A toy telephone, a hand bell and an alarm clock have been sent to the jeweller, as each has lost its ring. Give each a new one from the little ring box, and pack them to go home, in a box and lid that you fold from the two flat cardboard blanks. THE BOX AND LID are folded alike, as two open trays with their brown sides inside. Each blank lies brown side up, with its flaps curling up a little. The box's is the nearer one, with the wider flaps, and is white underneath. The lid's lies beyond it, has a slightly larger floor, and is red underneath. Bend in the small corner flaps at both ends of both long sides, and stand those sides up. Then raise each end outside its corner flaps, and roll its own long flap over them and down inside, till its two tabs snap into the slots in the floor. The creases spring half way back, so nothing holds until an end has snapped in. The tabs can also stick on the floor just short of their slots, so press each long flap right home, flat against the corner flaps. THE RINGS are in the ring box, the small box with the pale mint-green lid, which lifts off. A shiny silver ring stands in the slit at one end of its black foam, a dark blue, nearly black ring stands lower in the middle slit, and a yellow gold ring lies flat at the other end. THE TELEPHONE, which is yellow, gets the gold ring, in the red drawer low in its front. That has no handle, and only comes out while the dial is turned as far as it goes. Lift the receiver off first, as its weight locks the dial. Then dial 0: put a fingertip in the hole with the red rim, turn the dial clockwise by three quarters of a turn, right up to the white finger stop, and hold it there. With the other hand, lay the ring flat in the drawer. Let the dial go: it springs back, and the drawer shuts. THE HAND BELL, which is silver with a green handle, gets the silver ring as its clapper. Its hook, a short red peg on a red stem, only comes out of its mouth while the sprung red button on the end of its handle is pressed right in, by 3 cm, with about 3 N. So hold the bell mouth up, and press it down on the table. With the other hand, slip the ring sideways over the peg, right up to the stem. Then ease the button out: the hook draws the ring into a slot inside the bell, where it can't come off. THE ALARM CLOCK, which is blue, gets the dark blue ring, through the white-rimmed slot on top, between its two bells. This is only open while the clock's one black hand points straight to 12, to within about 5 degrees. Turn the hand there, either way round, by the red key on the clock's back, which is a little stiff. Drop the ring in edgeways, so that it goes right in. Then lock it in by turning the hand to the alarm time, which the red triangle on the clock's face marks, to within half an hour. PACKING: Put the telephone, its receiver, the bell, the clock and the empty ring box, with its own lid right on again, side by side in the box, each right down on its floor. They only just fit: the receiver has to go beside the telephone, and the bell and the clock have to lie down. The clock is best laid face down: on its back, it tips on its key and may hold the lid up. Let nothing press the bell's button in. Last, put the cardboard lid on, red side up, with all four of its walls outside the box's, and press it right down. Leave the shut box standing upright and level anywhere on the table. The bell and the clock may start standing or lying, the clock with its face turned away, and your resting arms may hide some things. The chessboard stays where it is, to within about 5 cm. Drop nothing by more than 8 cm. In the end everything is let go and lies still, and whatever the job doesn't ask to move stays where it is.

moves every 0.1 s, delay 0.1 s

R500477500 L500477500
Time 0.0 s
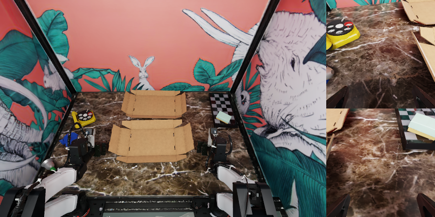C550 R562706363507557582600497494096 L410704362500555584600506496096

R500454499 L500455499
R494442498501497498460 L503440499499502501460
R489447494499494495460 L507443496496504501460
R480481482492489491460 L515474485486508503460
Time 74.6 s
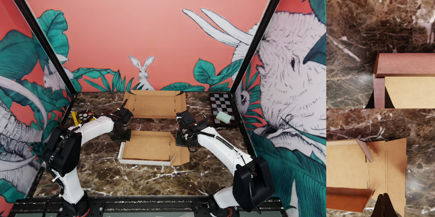C550 R526693353488594530598515492000 L444713368500599516600501494009

R528508497510482522500
R511506498508483517500
R505507498509482517500
R504510497509481518500
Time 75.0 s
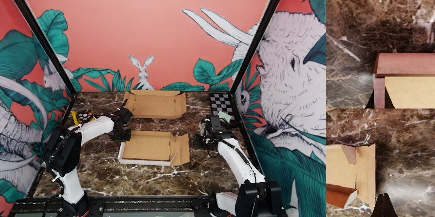C550 R541694353474589538595530496000 L444713368500599516600501494009

R504522496507484517500
R495530496507485515500
R482534496505485512500
R482534497504488511500
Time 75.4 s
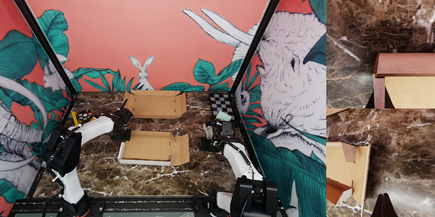C550 R545698353460582541591541507000 L444713368500599516600501494009

R485528499504491509500
R488518500503493507500
R489516499502494506500
R490515498502495506500
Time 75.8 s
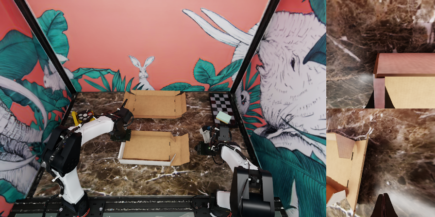C550 R542707353452578541588546516000 L444713368500599516600501494009

R489519494500495506500
R489519492499495506500
R490517493499495506500
R490517493499495506500
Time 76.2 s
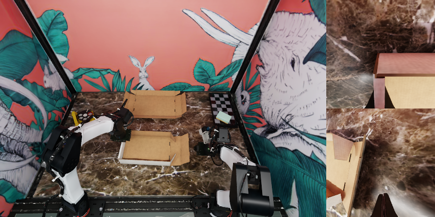C550 R542710354451576542587546517000 L444713368500599516600501494009

R490517492498495506500
R490516491498496506500
R490512490498496506500
R491510490498496506500
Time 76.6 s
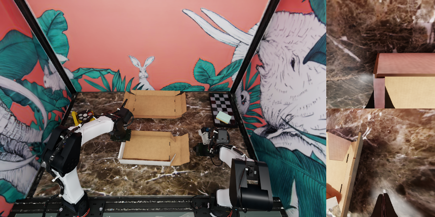C550 R542713355450575543586547519000 L444713368500599516600501494009

R491509490497496505500
R491509489496496505500
R491510489496496505500
R492510489496496505500
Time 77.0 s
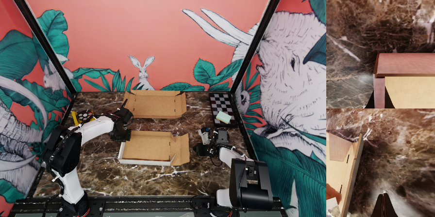C550 R541713355450575544586547519000 L444713368500599516600501494009

R492509489496496505500
R491509488496496505500
R491509489496496505500
R491509489496496505500
R492509489496496505500
R492509489496496505500
R491509489496496505500
R491509488496496505500
R490510487496496505500
R491509488496496505500
R492509489496496505500
R492508489496497505500
R492508489496496505500
R492508489496496505500
R491508489496496505500
R491508489496496505500
R492508489496496505500
R492508489496496505500
R491508489496496505500
R492508489496496505500
R492508489496496505500
R492508489496496505500
R492508489496496505500
R492508489496496505500
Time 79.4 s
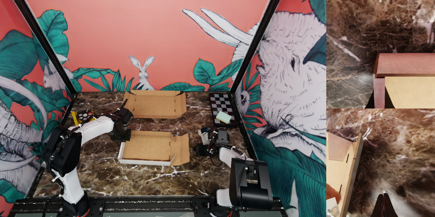C550 R541713355449575543586547520000 L444713368500599516600501494009

R493508489496497505500
R494506491497498503500
R496504494
R498502497
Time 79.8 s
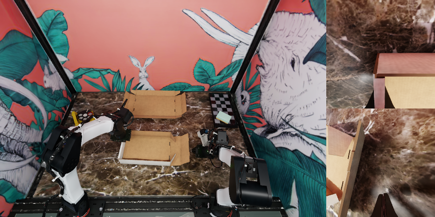C550 R540715353446574540584550520000 L444713368500599516600501494009

R498502497
R498502497
R498502497
R498502497
R498502497
R498502497
R499502497
R499502497
R499502498
R498501498
R498501498
R487501500497500502500
R476500502495500502500 L501500500
R472496502491504508514
R477491505489509512509
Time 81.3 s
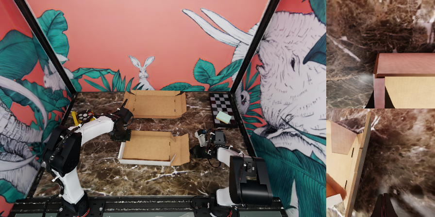C550 R535715352443574536582553521001 L444713368500599516600501495009

R484485510488513515514
R483481511488514518506
R479479510490511518514
R478480508491507517509
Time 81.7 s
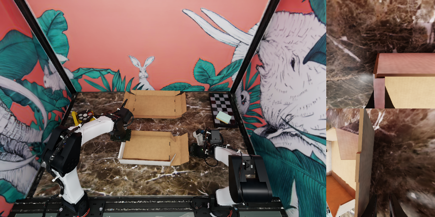C550 R530713352438571533576565505019 L444713368500599516600501495009

R480481508494505515505
R483482509497503512510
R485484508499501509510
R485485508500499508505
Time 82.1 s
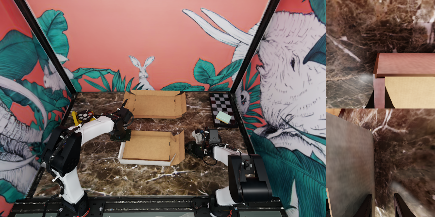C550 R526710352431565531568574495032 L444713368500599516600501495009

R486485508501499507500
R486486508501498507500
R485485508501498507500
R487486507502498506500
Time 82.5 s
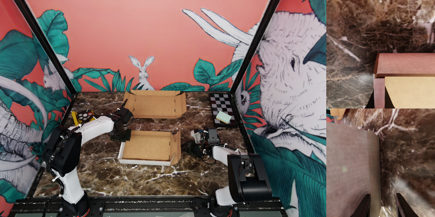C550 R523709352428563530564576494035 L444713368500599516600501495009

R490488507502498505500
R492489507502499504500
R493490507502499503500
R493490507503499503500
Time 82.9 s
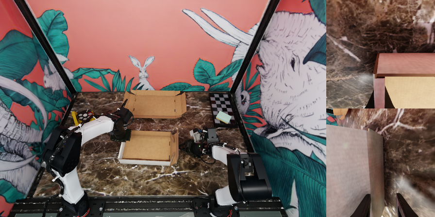C550 R522708352427561529562578494035 L444713368500599516600501495009

R493490507503499503500
R494490507503499503500
R494490507503498503500
R494490507503498503500
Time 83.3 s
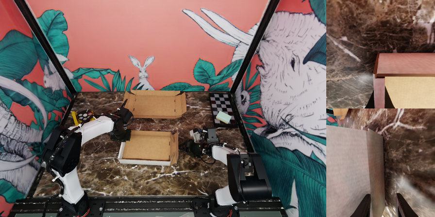C550 R522708352426561529562578493035 L444713368500599516600501495009

R494490507503498502500
R494491507503499502500
R494491507503499502500
R494491507503499502500
R494491507503499502500
R494491507503499502500
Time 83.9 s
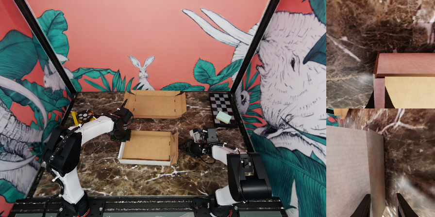C550 R522707352426561529562579493035 L444713368500599516600501495009

R496491506503499502500
R498493505503499501500
R499497503
hold
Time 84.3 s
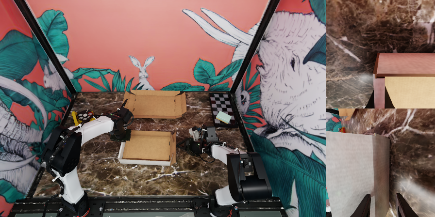C550 R520705354425559530560580496035 L444713368500599516600501495009

hold
R492498501501500502500
R486498502501501503500
R483498502501501504500
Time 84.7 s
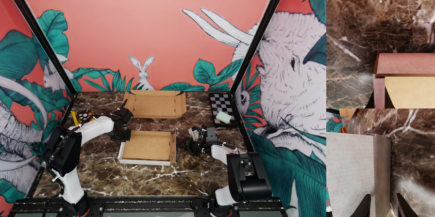C550 R519705354424558530560580497035 L444713368500599516600501495009

R489501501500502503500
R493505499499503502508
R494506497498503502508
R494507497498503501505
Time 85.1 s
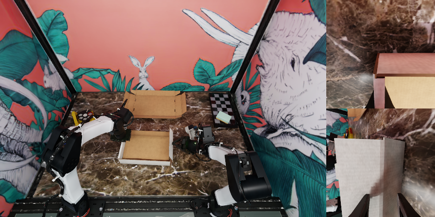C550 R514703356421553531556583499040 L444713368500599516600501495009

R494508497498503501500
R495508497498503500500
R495509498498503500500
R498509498498503499500
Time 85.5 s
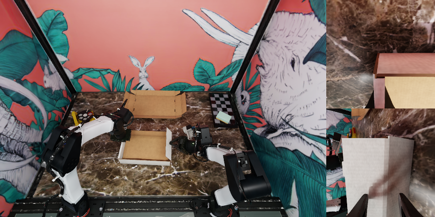C550 R511702355419550531553585500043 L444713368500599516600501495009

R502511498498504498500
R505511498498504497500
R505511498498504497500
R505511497498503497500
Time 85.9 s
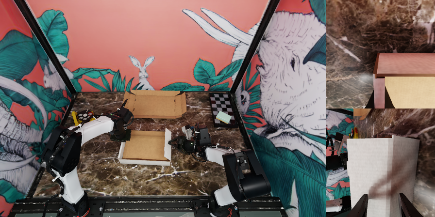C550 R509701356419549531552586500043 L444713368500599516600501495009

R505512497498503497500
R506512497498503496500
R506512497498503496500
R506512497497503496500
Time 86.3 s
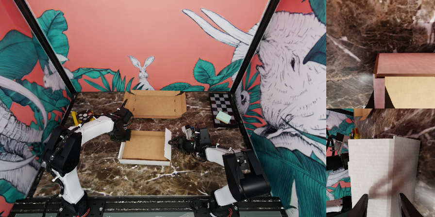C550 R509701356419549532551586500043 L444713368500599516600501495009

R506512497498503496500
R506512497498503496500
R506512497497503496500
R506512497498503496500
R506512497498503496500
R501512497496502489507
R498512497494500483507
R498510498495500483500
R502511499495500480500
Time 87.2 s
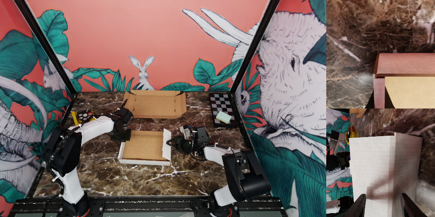C550 R507702356421554529557582499049 L444713368499599516600502495009

R502513496495499477500 L502500499
R503512496496499480500 L502500499
R504514495495499478500 L502500499
R504516494494499476500 L502500498
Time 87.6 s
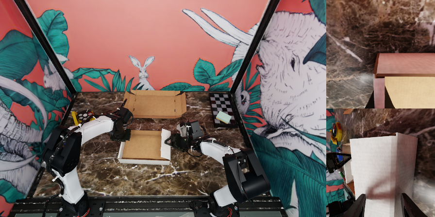C550 R506702356431567527569572497049 L444713368499599516600502496009

R505517494494499473500 L503500499
R505519494494498471500 L503500498
R507518493495499478500 L503500498
R509516492496499485500 L503500498
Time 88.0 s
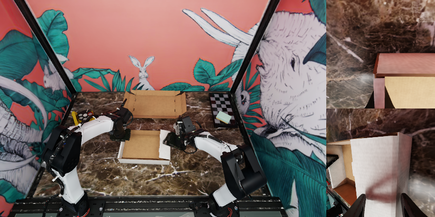C550 R505703357447581524583556496050 L443713368499599516600502496009

R510514492497499490500 L503500498
R510513492496500492500 L503500498
R510513492496500493500 L502500499
R510513492496500493500 L502500498
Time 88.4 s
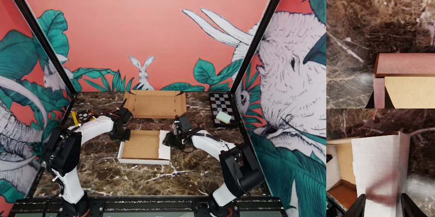C550 R504704357451584523586552496050 L443713368499599516600502496009

R510512492496500493500 L502500499
R510512492496500493500 L502500499
R510512492496500493500 L502500499
R510512492497500493500 L502500499
R509512492497500493500 L502500498
R509511493497500494500 L502500499
R509511494497500494500 L502500499
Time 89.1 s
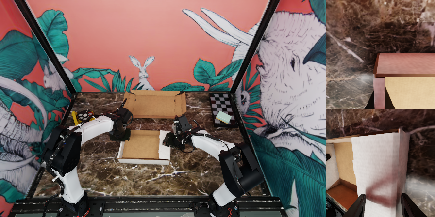C550 R504704356451584523586551496050 L443713368499599516600502496009

R509510494497500495500 L502500499
R509510494497500495500 L502500499
R509509495498500495500 L502500498
R509509495497500495500 L502500499
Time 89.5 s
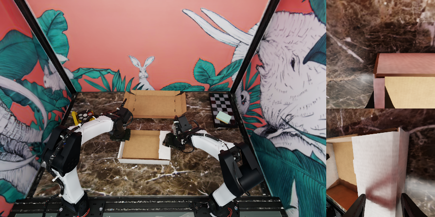C550 R505705356452585522586550496050 L443713368499599516600502496009

R509509495497500495500 L502500499
R509509495497501495500 L502500499
R509508495498501495500 L502500499
R509508495498501495500 L502500498
R509508495498501495500 L502500499
R509508495498501495500 L502500499
R509508495498501495500 L502500499
R508508494497500496500 L502500498
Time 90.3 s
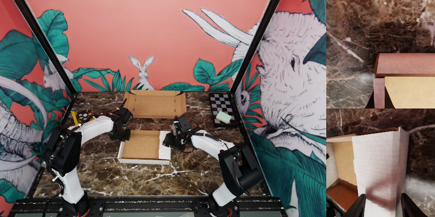C550 R505705356452585522587550496050 L443713368499599516600502496009

R507507495498500496500 L502500499
R505506496498500497500 L502500499
R504505497 L502500499
R504504497 L502500498
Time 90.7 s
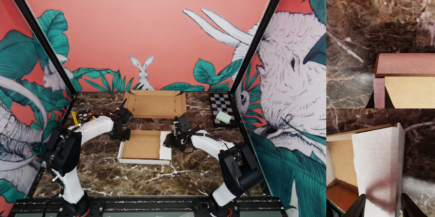C550 R506706356454586521588548496050 L443713368499599516600502496009

R504504497 L502500498
R503504497 L502500499
R503504498 L502500499
R503504498 L502500499
R503504498 L502500499
R503504498 L502500498
R503504498 L502500498
R503504498 L502500499
R503503498 L502500499
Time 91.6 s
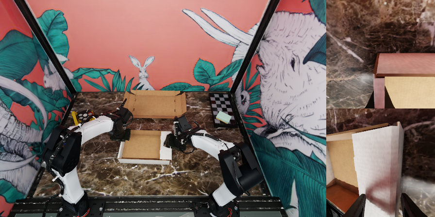C550 R506706355455587521588547496050 L443713368499599516600502496009

R502503498 L502500498
R501502499 L502500499
R501502499 L502500499
R501502499 L502500498
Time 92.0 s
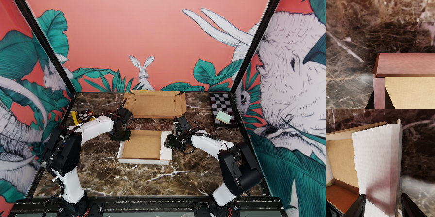C550 R506706355455587520588546495050 L443713368499599516600502496009

R500504499499500493493 L502500498
R499506500498500485493 L502500499
R498506501498500479494 L502500499
R499504504498501476500 L502500499
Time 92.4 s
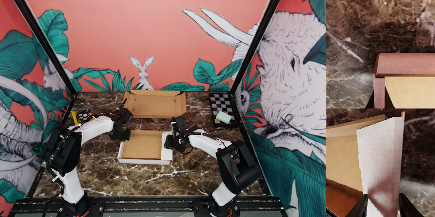C550 R506708354463591518592538496043 L443713368499599516600502496009

R500505504499502476495 L502500499
R501506505499503475500 L502500499
R502507504500503480490 L502500499
R503508504501504485491 L502500499
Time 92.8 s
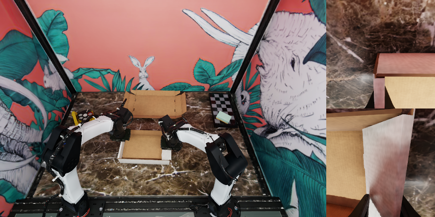C550 R505711355488598515599513499037 L443713368499599516600502496009

R503507504501504491495 L502500499
R501505505502504494500
R502501506502504496500
R504499506503504497500
